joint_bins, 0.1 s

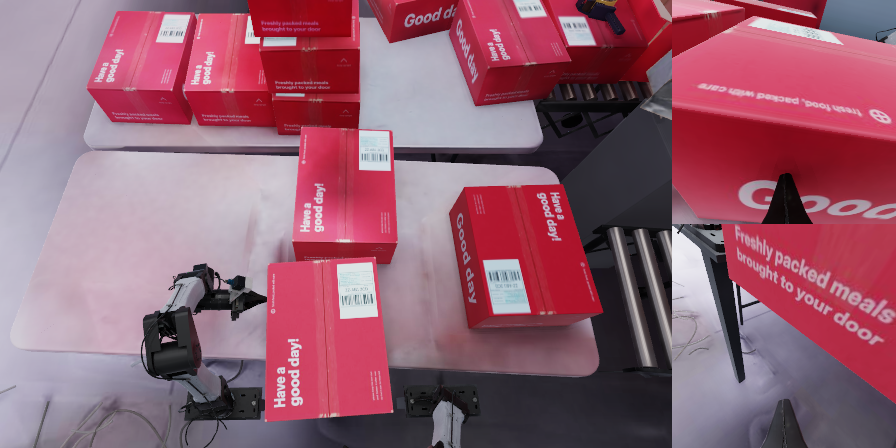R joints 144 124 57 -49 64 108, -118 -36 17, 68 62 -40, 71 -69 14, 0. L joints 10 104 56 -65 74 104, 268 193 132, 6 -96 -26, -98 -10 17, 0. Camera -17 0 1248, 42 -1 -91, -1 -100 1

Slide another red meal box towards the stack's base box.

128 128 129 127 128 129 0 128 128 128 128 128 128 0
